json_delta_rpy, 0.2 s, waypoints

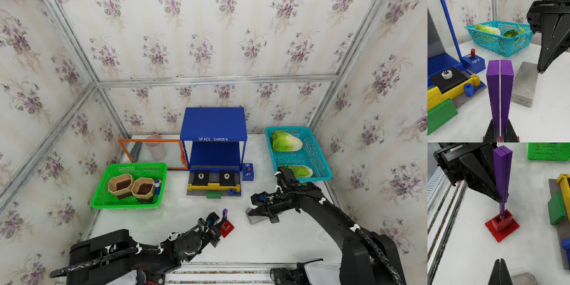R 199 -130 142, -8 81 -58, 100 9 -1, 0. L 187 -18 125, 68 -71 -20, -73 -68 -3, 9. Camera -60 -4 860, 66 2 -75, 0 -100 -3

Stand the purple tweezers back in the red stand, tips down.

{"right": {"position": {"x": 0.0, "y": 0.2, "z": 0.3}, "rotation": {"roll": 0.2, "pitch": 0.0, "yaw": 0.0}}, "left": {"position": {"x": 0.0, "y": 1.1, "z": -7.5}, "rotation": {"roll": -1.3, "pitch": -0.5, "yaw": 0.0}, "grip": 0.00}}
